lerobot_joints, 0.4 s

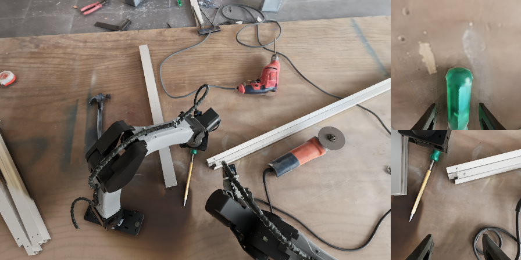R joints 71 77 57 -45 23 40, 162 -40 155, 50 24 -83, 43 -90 0, 59. L joints -34 115 75 -42 -7 -40, 339 112 20, 18 3 -98, 13 -99 -1, 52. Camera 47 28 814, 40 11 -91, 26 -96 0
{"right_j1.pos": 71.0, "right_j2.pos": 77.1, "right_j3.pos": 57.1, "right_j4.pos": -45.2, "right_j5.pos": 22.9, "right_j6.pos": 40.1, "right_grip.pos": 64, "left_j1.pos": -33.6, "left_j2.pos": 115.1, "left_j3.pos": 75.2, "left_j4.pos": -42.1, "left_j5.pos": -7.5, "left_j6.pos": -40.4, "left_grip.pos": 56}

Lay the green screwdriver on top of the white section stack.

{"right_j1.pos": 71.0, "right_j2.pos": 77.1, "right_j3.pos": 57.1, "right_j4.pos": -45.2, "right_j5.pos": 22.9, "right_j6.pos": 40.1, "right_grip.pos": 65, "left_j1.pos": -33.6, "left_j2.pos": 115.1, "left_j3.pos": 75.2, "left_j4.pos": -41.9, "left_j5.pos": -7.7, "left_j6.pos": -40.4, "left_grip.pos": 13}
